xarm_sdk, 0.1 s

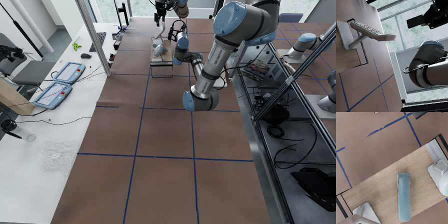R 479 -184 398, 1 -1 -100, 45 89 -1, 88. L 316 -97 370, 3 -95 -30, -27 -30 91, 88. Camera 371 1116 1007, 2 -56 -83, -100 -4 0
right.set_servo_cartesian([478.6, -184.5, 397.7, -179.6, 0.7, 153.4])
right.set_gripper_position(850)
left.set_servo_cartesian([315.9, -96.6, 370.5, 108.2, -15.7, -3.4])
left.set_gripper_position(850)

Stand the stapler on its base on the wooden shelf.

finish()
